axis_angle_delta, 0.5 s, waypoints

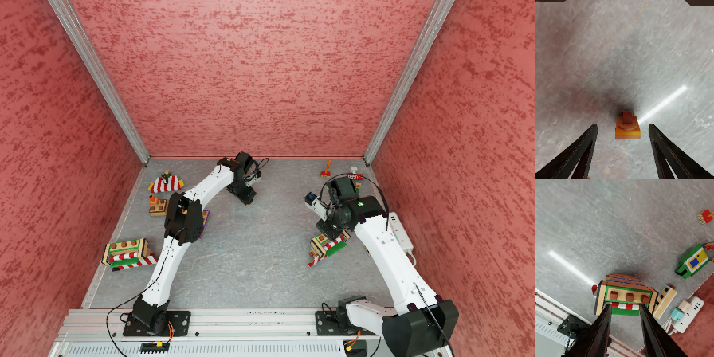R 249 -239 192, 33 10 -94, 68 -71 16, 37. L 470 51 36, 15 -14 -98, -67 -74 0, 67. Camera -122 -36 893, 63 -1 -77, -1 -100 1

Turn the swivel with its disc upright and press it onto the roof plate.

right position: 0.0 0.0 0.0; rotation: -0.24 0.38 0.89 0.1; gripper: 3.7
left position: -0.7 0.0 -0.9; rotation: 0.76 0.65 0.00 2.5; gripper: 6.6
